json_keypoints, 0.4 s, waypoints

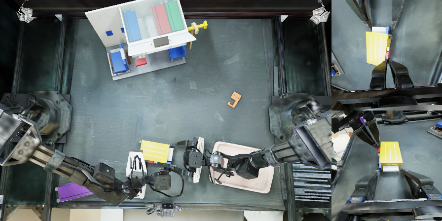R -132 -15 18, 13 88 -45, 99 -15 -1, 63. L -157 85 40, 31 -21 -93, -95 -2 -31, 0. Camera -112 0 867, 17 1 -99, 1 -100 -1
{"right": {"points": [-147.2, -120.8, 72.3, -172.5, -8.6, 18.4, -90.7, -21.0, 17.8]}, "left": {"points": [-194.2, 110.2, 151.1, -166.5, 85.1, 36.7, -147.5, 85.6, 42.9]}}

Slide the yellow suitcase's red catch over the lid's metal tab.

{"right": {"points": [-147.1, -120.3, 71.7, -170.9, -8.4, 17.8, -91.8, -20.5, 17.0]}, "left": {"points": [-194.1, 110.3, 149.6, -166.2, 85.6, 35.1, -147.2, 86.0, 41.3]}}
